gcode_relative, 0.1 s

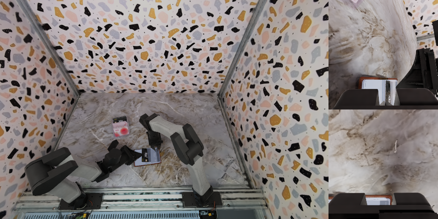R 261 -69 21, 1 -5 -100, 18 -98 5, 11. L 225 23 29, 69 -59 -43, 10 -51 85, 1. Camera -123 -90 870, 64 -3 -77, -2 -100 2

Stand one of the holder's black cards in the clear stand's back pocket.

T1 G91 G1 X0.0 Y0.0 Z0.0 A0.0 B0.0 C0.0 S11.0
T2 G91 G1 X0.0 Y5.7 Z4.3 A-0.1 B0.0 C0.2 S0.0
